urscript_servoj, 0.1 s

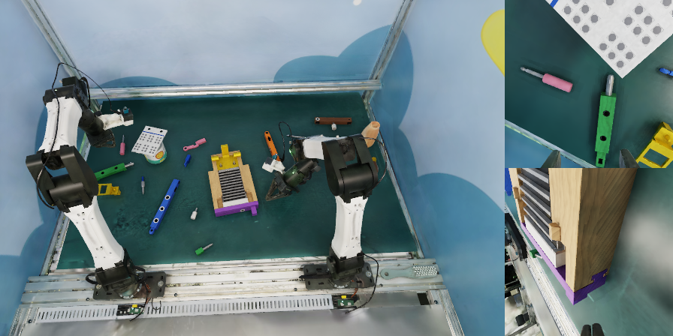R joints 12 116 66 -58 -51 -20, 254 -119 47, -35 72 -60, 22 -56 -80, 0. L joints 15 119 113 -73 8 77, 434 398 159, 22 -8 -97, -88 -46 -16, 39. Camera -196 -40 946, 54 -3 -84, -5 -100 0
servoj([0.2142, 2.0264, 1.1598, -1.0072, -0.8884, -0.3451]) # right
rq_move(255) # right
servoj([0.2618, 2.0782, 1.9705, -1.2750, 0.1342, 1.3522]) # left
rq_move(145) # left

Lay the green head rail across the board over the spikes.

servoj([0.2156, 2.0266, 1.1606, -1.0069, -0.8676, -0.3427]) # right
servoj([0.4356, 2.2009, 1.9358, -1.2943, 0.2490, 1.6055]) # left
rq_move(144) # left
